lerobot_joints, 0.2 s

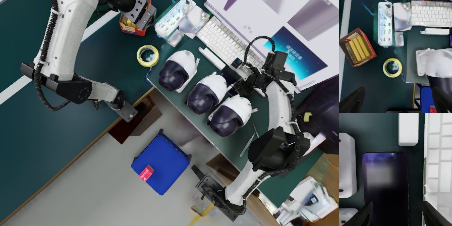R joints 25 136 114 -54 -19 -60, 443 -41 46, 7 39 -92, 100 -5 5, 71. L joints 13 78 101 -86 7 12, 276 350 311, 46 -2 -89, -2 -100 1, 94. Camera 37 17 803, 11 10 -99, 67 -74 0
{"right_j1.pos": 25.0, "right_j2.pos": 136.1, "right_j3.pos": 114.0, "right_j4.pos": -54.1, "right_j5.pos": -19.2, "right_j6.pos": -60.1, "right_grip.pos": 75, "left_j1.pos": 12.6, "left_j2.pos": 78.2, "left_j3.pos": 100.9, "left_j4.pos": -85.7, "left_j5.pos": 6.9, "left_j6.pos": 11.7, "left_grip.pos": 100}

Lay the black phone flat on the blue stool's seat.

{"right_j1.pos": 25.1, "right_j2.pos": 136.7, "right_j3.pos": 114.0, "right_j4.pos": -54.0, "right_j5.pos": -19.1, "right_j6.pos": -59.6, "right_grip.pos": 76, "left_j1.pos": 12.6, "left_j2.pos": 78.2, "left_j3.pos": 100.9, "left_j4.pos": -85.7, "left_j5.pos": 6.9, "left_j6.pos": 11.7, "left_grip.pos": 100}
